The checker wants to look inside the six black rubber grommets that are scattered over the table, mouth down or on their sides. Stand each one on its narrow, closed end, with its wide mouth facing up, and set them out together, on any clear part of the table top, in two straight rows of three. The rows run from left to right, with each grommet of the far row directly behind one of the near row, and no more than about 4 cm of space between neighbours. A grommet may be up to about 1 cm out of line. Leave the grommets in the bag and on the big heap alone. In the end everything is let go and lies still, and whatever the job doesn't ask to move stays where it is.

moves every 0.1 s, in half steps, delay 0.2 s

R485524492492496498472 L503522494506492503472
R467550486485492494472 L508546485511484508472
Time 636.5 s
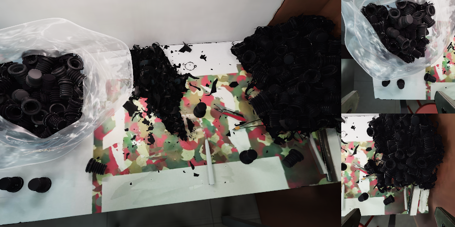C566 R597559293496587548600500508092 L420562276496589545599499511092

R470542487488494495486 L507534480508486507487
R467538486490494494500 L506526474514480508500
R465540485490496494500 L503532480519476510500
R470530487493496495500 L505530479511480508500
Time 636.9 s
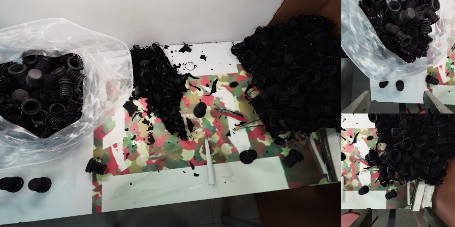C566 R593567291496592539599499512064 L421570275492587548599501515065

R469534485493496495500 L501532477511476508500
R465542485492496493500 L499538482517474511500
R470534487493496495500 L498530480513478507500
R470534487493496495500 L497530479514474508500
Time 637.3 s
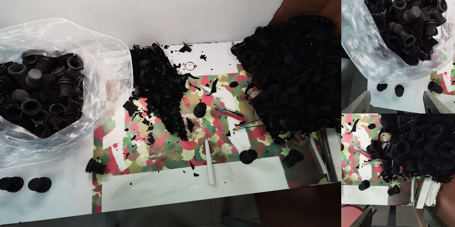C566 R587576288497595530598498518064 L424578272484584552597504523065

R463544486490496494500 L498536483519472510500
R468536488491496496500 L498530483514476508500
R469540489490496494500 L493530479514472508500
R465548490487496493500 L495534482519470510500
